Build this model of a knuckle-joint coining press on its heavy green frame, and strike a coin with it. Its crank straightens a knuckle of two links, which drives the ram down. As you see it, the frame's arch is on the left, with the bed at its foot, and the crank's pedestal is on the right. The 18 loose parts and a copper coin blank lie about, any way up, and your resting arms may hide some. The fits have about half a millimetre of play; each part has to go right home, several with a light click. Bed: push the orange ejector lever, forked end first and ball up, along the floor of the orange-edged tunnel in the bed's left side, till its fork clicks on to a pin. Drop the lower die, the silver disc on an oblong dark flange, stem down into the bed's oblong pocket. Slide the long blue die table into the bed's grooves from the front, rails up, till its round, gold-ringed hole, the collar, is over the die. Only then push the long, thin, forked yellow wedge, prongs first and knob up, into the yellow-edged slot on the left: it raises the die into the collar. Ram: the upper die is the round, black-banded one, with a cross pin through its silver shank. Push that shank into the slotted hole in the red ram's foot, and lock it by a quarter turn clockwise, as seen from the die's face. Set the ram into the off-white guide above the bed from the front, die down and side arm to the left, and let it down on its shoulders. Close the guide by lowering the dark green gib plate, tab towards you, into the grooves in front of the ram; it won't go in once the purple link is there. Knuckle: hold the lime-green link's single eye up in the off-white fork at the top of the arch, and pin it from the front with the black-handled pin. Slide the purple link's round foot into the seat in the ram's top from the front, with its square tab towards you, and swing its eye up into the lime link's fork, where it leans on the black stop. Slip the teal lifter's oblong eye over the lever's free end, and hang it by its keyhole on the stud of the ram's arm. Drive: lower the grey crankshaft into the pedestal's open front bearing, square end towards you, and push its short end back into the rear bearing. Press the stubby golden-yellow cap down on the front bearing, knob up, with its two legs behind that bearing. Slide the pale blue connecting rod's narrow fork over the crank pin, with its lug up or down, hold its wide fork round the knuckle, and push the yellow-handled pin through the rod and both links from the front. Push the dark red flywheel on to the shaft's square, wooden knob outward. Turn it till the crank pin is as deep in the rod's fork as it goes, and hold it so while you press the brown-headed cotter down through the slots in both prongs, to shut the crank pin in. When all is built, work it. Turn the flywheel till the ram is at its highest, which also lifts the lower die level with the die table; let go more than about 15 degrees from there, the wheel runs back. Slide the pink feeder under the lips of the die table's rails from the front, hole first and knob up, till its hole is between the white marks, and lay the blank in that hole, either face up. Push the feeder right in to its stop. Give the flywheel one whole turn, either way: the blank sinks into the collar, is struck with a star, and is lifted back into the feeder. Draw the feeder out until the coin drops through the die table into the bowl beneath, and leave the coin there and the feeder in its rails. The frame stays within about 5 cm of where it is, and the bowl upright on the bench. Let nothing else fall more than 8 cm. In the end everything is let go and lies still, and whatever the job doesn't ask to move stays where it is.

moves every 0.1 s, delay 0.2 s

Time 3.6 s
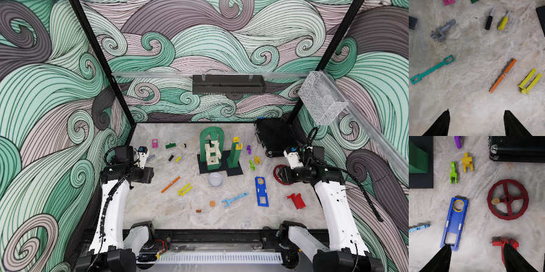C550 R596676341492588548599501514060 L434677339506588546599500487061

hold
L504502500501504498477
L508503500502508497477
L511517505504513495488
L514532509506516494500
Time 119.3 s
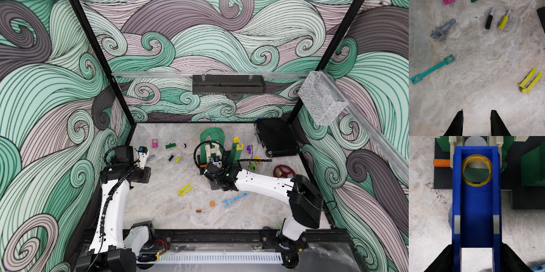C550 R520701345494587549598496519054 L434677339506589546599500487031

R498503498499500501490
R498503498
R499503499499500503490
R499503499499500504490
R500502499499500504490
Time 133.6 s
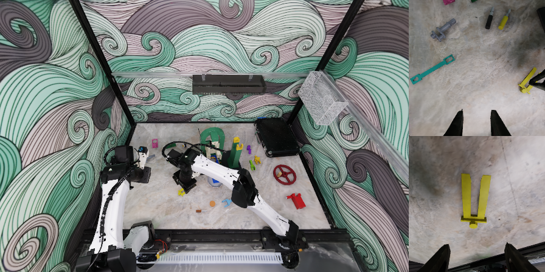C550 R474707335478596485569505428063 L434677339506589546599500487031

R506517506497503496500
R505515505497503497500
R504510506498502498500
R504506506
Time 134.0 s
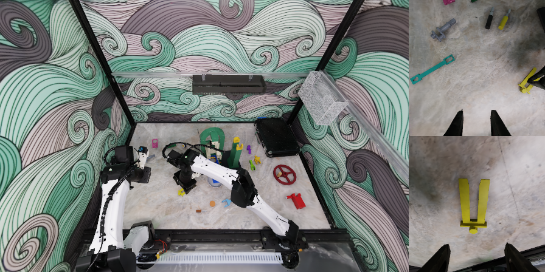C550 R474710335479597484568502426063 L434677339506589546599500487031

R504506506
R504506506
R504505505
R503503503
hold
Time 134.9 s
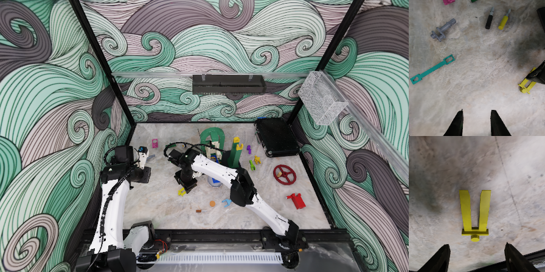C550 R475711337480597483566501425063 L434677339506589546599500487031

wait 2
R498507497
R496512496
R495516497501500499500
R494516500
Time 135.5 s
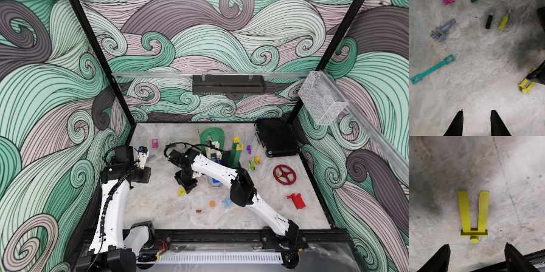C550 R476712337481597483566500425063 L434677339506589546599500487031

R493515500
R494515498
R494514497
R495512497
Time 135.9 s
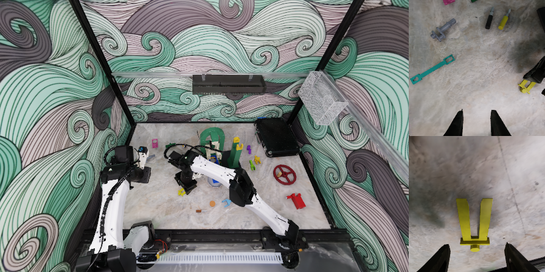C550 R475716337481597483566500425063 L434677339506589546599500487031

R495510498
R495510498
R496509498
R495508498
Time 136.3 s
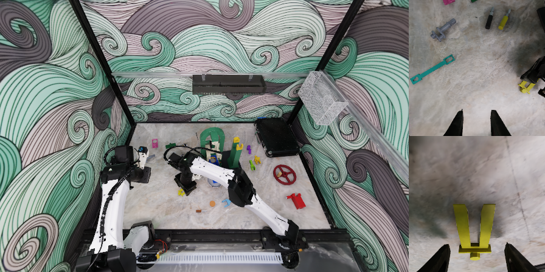C550 R474718337481597483566500425063 L434677339506589546599500487031

R496507498
R497506498
R497505498
R497505499
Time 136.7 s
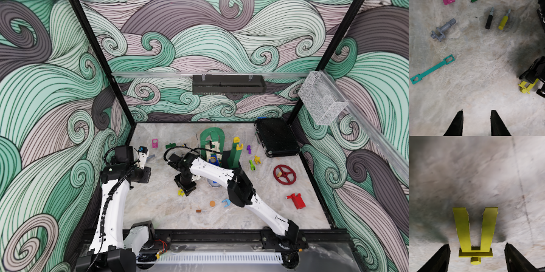C550 R474719337480597483566500425063 L434677339506589546599500487031

R498504498
R498504499
R499503500
hold
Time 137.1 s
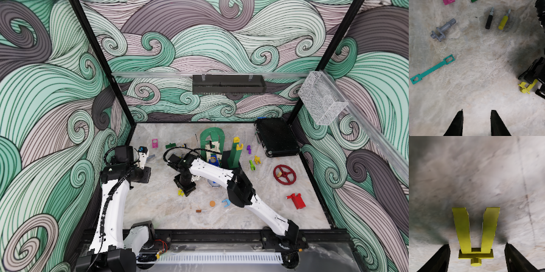C550 R473720336480597483566500425063 L434677339506589546599500487031

hold
hold
R500501501501501500460
R500501501501501500460
R501501500501501500460
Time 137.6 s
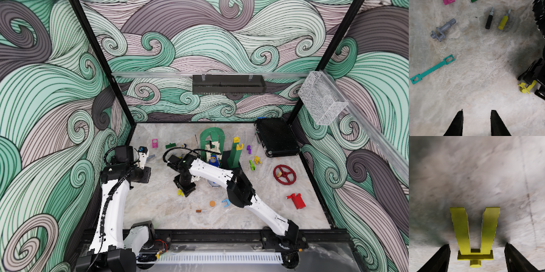C550 R473720336480597484566501425044 L434677339506589546599500487031

R502501500500500499467
R503501499500500499467
R502501499500500499467
hold
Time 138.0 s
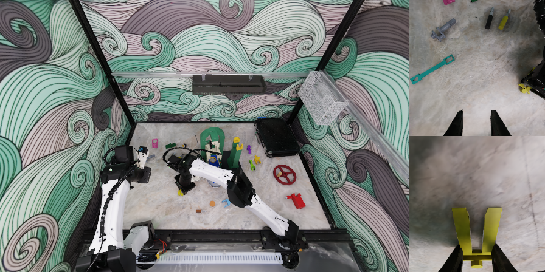C550 R473720336480597484565501424033 L434677339506589546599500487031

hold
hold
hold
hold
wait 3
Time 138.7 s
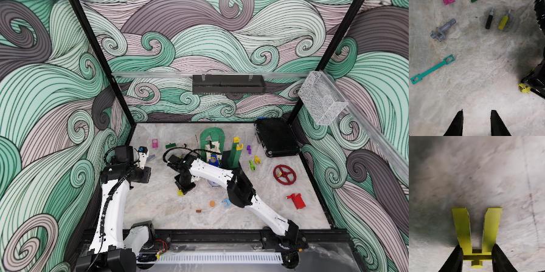C550 R473720336480597484565501424033 L434677339506589546599500487031

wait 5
R501499500
R502497500
R502492500
R502488499
R504474495500499500490
R505460490499498501490
R502460492
R504450486500497505490
R507442481500496507490
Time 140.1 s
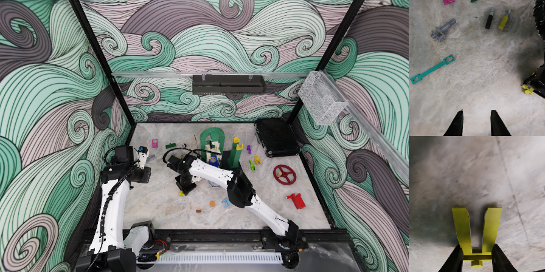C550 R475719334485597483566497425033 L434677339506589546599500487031

R511436477499496508490
R517430475498496512490 L507487499501504500537
R524431474496496514490 L514475497501508501537
R527435479493497517490 L526474501503513502520
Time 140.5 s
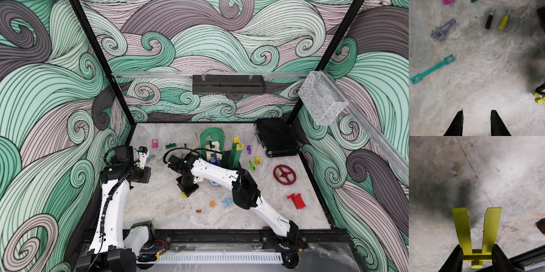C550 R480709329485597483567497426033 L434677339506589546599500487047

R521437489492499523490 L536482504503518503500
R512447497493500523490 L532495503501516503500
R512451503492502524490 L532498503501515504500
R509452503492503525490 L534497506503515504500
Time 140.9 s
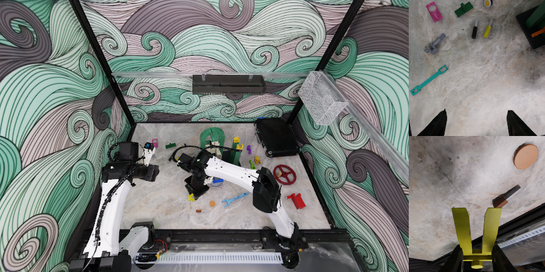C550 R492696322477594476567497426034 L444670340513587548595502470068

R506455500493502523490 L531495507504514503500
R507453501493502525490 L532493508506513502500
R507453502493503526490 L535492507508513502500
R507457502493503525490 L535492507508513501500
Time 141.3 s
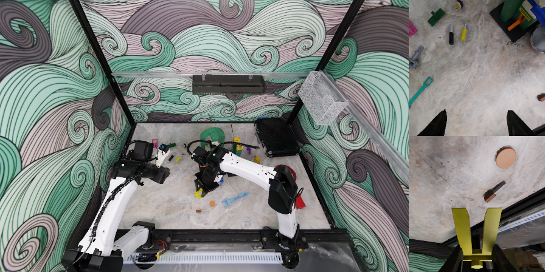C550 R498690323463588470563500422034 L455671340519587545588505454068

R507462509495504525490 L538492504508513500500
R506466515497504526490 L538493503507512500500
R506470517498503525490 L537494501507512500500
R506473522500503524490 L539494498507512500500
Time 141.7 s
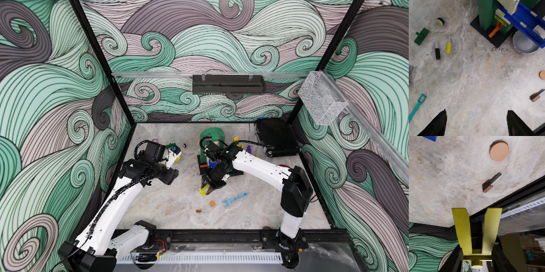C550 R504687325449580467556502417034 L467670340526585546578510439068

R505475524503503524490 L539493496507512499500
R505477523504502524490 L539494494507512499500
R506474517505501523490 L539494492507512498500
R505469511506500522490 L539494490507512498500
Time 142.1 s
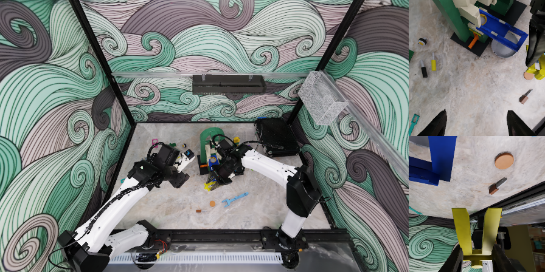C550 R510689331438572469549505413034 L480669336534583544566513426068

R504466505506499521490 L538494488506511498500
R500465503506498518490 L535497490506510498500
R496467504505497516490 L530498492505507498500
R493470504505497513490 L525498495505506497500
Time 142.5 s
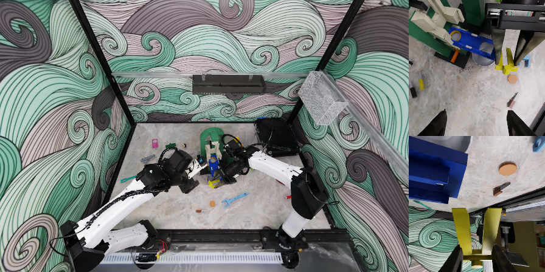C550 R513689333431567472545510411034 L492669331541581541553516417068

R494472503505497512490 L521500497504504497500
R495473504504498511490 L515501499503502498500
R495473503504498511490 L513504501
R495475503504498510490 L511506503502500499500
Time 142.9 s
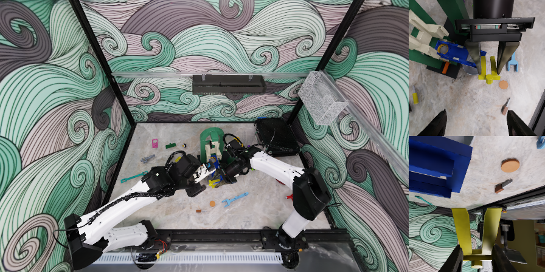C550 R513688333429565472546512412034 L499668328546579541547517413068

R496480502503498508490 L511508504
R496486502502499505490 L510508504502500499500
R497493502 L511507503
R499497502 L511506503502501499500
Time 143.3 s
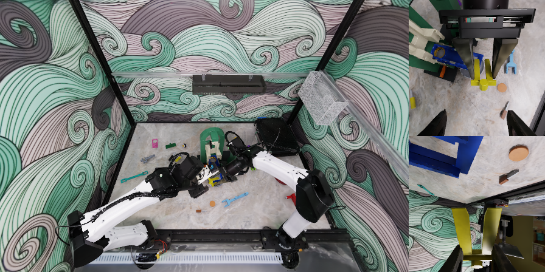C550 R512682334425560472546518413034 L501670328546579541546518413068

L510505503
L507504503
L505503503
L504502502
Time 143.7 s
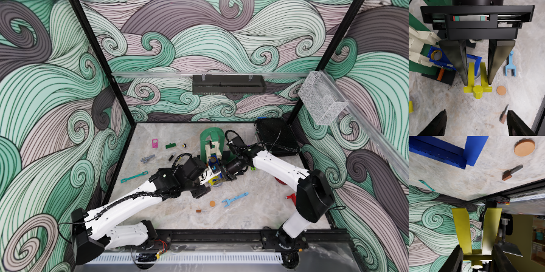C550 R511681334424559473546519413034 L503671329547578540545518413068

L503502502
L503502502
L503502502
L502502501
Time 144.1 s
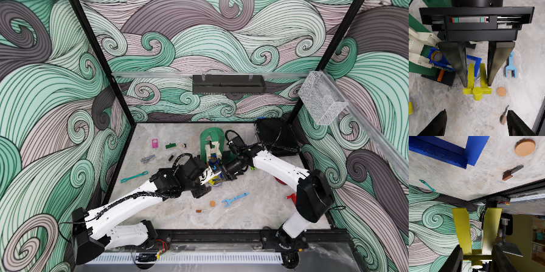C550 R511681334424559473546519413034 L504671329547578541545518413068

L502501501
hold
hold
hold
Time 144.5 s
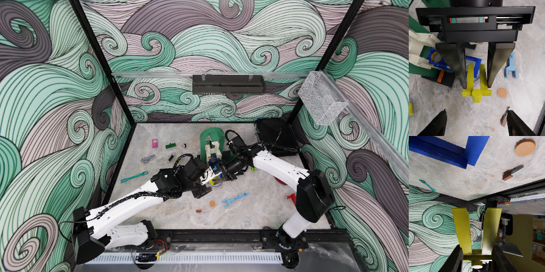C550 R511681334424559473546519413034 L504672329547578541545519413068

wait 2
L502505501
L504509503499499500500
L506513505
L507513505499499501500
